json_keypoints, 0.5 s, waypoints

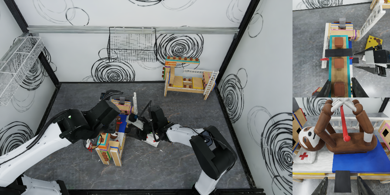R 292 20 126, 14 88 -45, 99 -15 1, 44. L 251 99 287, 65 -8 -75, -13 -99 -1, 32. Camera -131 -49 897, 64 -2 -77, -1 -100 1
{"right": {"points": [274.9, -85.9, 179.7, 259.9, 25.0, 125.7, 323.1, 15.3, 126.3]}, "left": {"points": [172.6, 108.6, 377.6, 247.7, 73.5, 287.1, 254.3, 124.6, 287.4]}}

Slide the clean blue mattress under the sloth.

{"right": {"points": [274.5, -85.6, 179.7, 259.5, 25.3, 125.7, 322.8, 15.6, 126.3]}, "left": {"points": [175.0, 107.4, 377.5, 250.8, 88.2, 285.9, 253.2, 108.0, 285.9]}}
